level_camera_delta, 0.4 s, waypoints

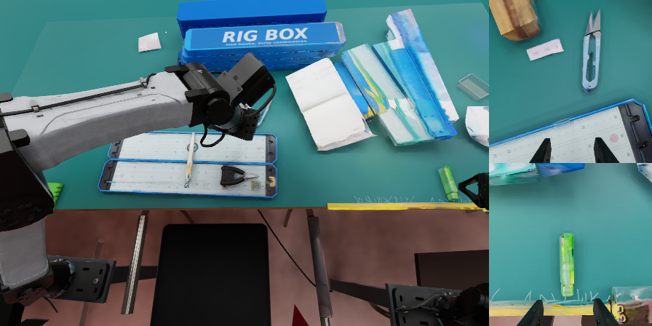R 460 497 151, 1 91 41, 100 0 -1, 45. L -32 501 317, 13 91 40, 93 2 -36, 39. Camera 568, -4 92 40, 100 5 0

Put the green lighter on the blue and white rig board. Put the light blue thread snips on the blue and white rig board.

R500500500500500500501 L524498518513507493501
